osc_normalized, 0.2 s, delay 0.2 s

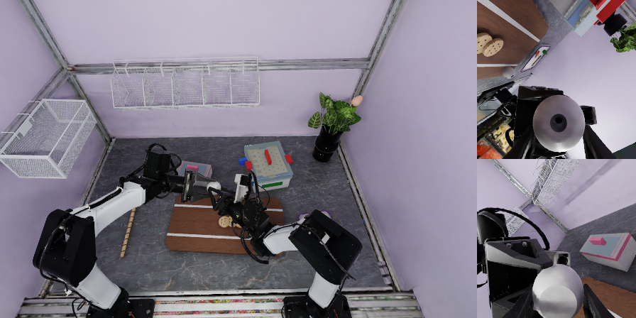R 328 13 179, 72 69 4, 50 -49 -71, 47. L 327 28 192, 4 -95 -31, 71 -19 68, 46. Camera -118 -63 881, 64 -1 -77, -2 -100 -1

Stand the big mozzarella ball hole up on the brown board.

[0.003, 0.000, 0.001, -0.003, 0.002, -0.004, 0.92, -0.009, 0.000, 0.003, -0.003, -0.002, -0.002, 0.96]
